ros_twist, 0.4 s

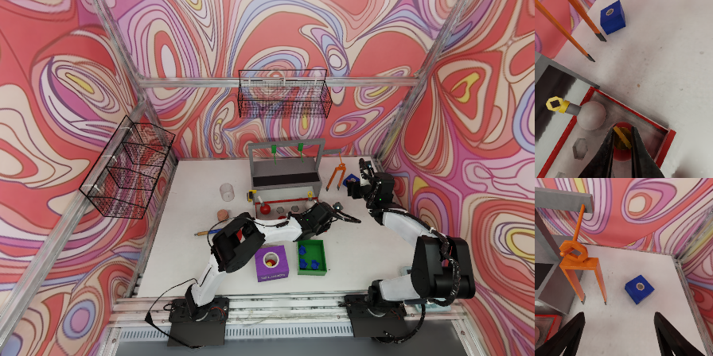R 432 -314 178, 90 3 -44, 8 -99 9, 73. L 324 -158 83, 63 -44 -64, -76 -53 -38, 19. Camera -140 69 891, 64 -1 -77, -2 -100 -1

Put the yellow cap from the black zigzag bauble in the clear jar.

right_twist: {linear: {x: 0.000, y: 0.001, z: 0.001}, angular: {x: 0.00, y: 0.00, z: 0.00}}
right_gripper: {position: 0.074}
left_twist: {linear: {x: 0.000, y: 0.000, z: 0.024}, angular: {x: 0.01, y: 0.00, z: 0.00}}
left_gripper: {position: 0.016}
